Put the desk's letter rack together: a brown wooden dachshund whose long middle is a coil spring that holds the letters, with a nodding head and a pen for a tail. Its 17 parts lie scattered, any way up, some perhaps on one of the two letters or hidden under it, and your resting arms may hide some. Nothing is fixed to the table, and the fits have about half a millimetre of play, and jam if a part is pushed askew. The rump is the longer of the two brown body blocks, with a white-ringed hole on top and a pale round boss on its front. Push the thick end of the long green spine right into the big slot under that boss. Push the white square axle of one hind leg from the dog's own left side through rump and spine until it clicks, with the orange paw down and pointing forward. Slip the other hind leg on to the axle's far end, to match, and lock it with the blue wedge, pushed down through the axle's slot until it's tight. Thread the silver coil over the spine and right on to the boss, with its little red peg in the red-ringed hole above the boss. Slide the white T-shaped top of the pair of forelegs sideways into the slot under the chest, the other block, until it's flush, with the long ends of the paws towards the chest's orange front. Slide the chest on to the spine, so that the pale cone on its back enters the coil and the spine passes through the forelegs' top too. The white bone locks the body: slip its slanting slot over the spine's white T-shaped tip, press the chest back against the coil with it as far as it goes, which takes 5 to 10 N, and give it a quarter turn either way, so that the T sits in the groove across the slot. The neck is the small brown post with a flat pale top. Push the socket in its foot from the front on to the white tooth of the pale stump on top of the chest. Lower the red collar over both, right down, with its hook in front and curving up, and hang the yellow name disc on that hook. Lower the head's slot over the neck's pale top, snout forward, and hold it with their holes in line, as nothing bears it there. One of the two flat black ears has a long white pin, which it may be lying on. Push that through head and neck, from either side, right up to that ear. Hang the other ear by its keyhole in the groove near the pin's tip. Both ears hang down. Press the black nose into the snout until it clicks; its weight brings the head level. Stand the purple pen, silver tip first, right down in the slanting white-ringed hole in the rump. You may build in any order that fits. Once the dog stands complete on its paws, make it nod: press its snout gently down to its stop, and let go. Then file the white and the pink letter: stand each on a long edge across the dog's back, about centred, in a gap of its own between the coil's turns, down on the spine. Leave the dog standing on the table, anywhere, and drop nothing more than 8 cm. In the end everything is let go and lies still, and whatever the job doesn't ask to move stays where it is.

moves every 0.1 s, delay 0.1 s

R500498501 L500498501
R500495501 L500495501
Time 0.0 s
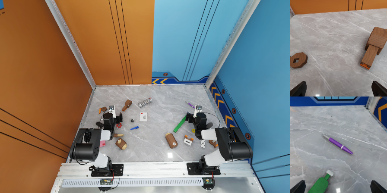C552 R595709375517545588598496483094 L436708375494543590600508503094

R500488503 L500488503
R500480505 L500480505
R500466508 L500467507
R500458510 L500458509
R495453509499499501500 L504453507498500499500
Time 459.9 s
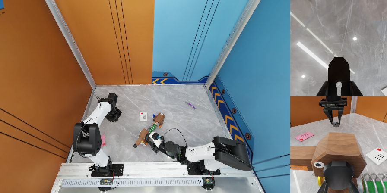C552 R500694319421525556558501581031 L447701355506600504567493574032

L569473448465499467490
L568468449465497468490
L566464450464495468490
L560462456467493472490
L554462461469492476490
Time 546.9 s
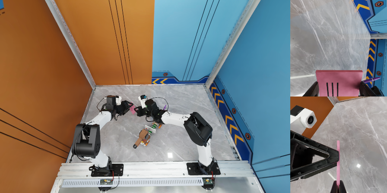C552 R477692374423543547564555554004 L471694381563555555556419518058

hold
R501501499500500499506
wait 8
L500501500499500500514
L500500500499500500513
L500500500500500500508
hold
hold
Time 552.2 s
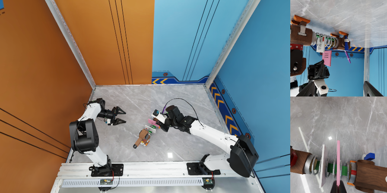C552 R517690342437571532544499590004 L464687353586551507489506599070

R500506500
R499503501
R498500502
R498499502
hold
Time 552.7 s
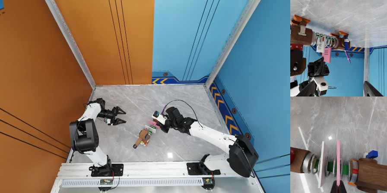C552 R517692342437571532544499590004 L464687353586551507489506599070

hold
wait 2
R500503500
R500505500
R500507500
R500508500
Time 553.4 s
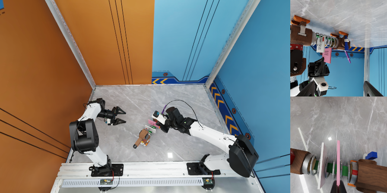C552 R517692342437570533544498590004 L464687353586551507489506599070

R499509500
R499511500
R499514500
R500516500
R499517501
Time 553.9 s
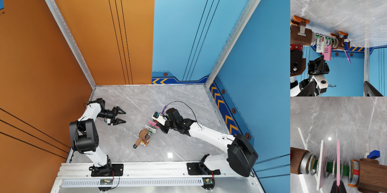C552 R517696342437570532544498590004 L464687353586551507489505599070

R499518501
R499515502
R499513502
R498508502
R499506502
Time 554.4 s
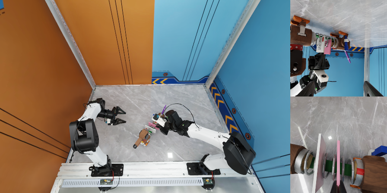C552 R517700342437570532544498590004 L464687353586551507489505599070

R499505501
R500505501
R500505500
R501506500
R501506500
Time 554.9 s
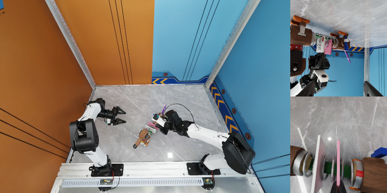C552 R517700343436570533544498590004 L464687353586551507489505599070

R501505499
R500503500
hold
hold
R500500500500500500514
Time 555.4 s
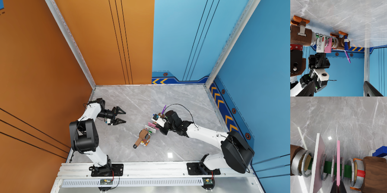C552 R517702342437570532544498590004 L464687353586551507489505599070

R501500499500500500513
R501500499500500500509
R501500500
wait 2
R502497500
R503495499
R509489496
R514482493
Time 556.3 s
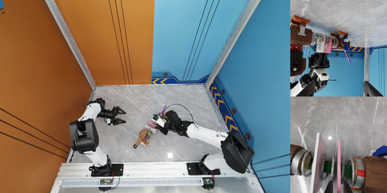C552 R517702342437570532544499590017 L464687353586551507489505599070

R525472487
R533467482
R546467469
R555471459497498498500
R554483452495497497500
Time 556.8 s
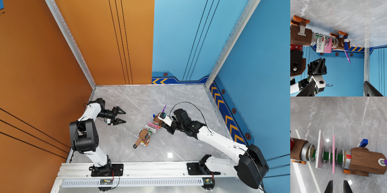C552 R528689339436567537547496588017 L464687353586551507489505599070

R548493451494496496500
R533506457492495495500
R522511465492495496500
R511510475493496497500
R506508484494497498500
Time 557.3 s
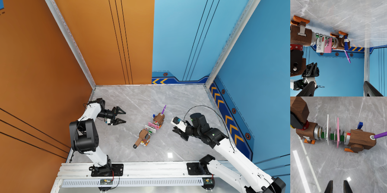C552 R544683327437569536546496589017 L464687353586551507489505599070

R503505489496497499500
R502502492497498500500
R501501493
R501501494
R500500495
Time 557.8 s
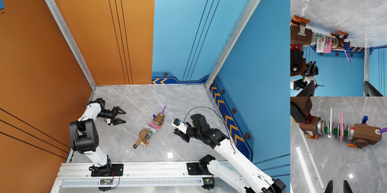C552 R544684325437570533545498589017 L464687353586551507489505599070

R500500496
R500499498
hold
hold
hold
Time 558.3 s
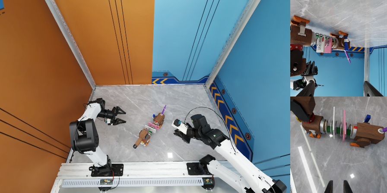C552 R545684324437570532544499590017 L464687353586551507489505599070

hold
hold
hold
hold
hold
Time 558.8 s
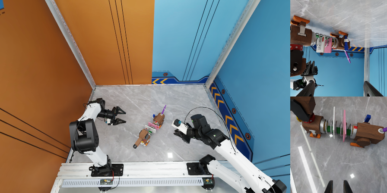C552 R545684324437570532544499590017 L464687353586551507489505599070

hold
hold
hold
hold
hold
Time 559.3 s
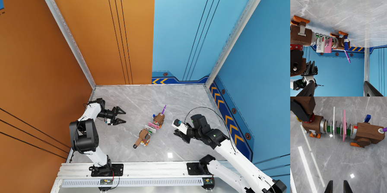C552 R545684324437570532544499590017 L464687353586551507489505599070

hold
hold
hold
hold
hold
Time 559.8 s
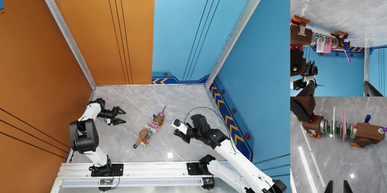C552 R545684324437570532544499590017 L464687353586551507489505599070

done
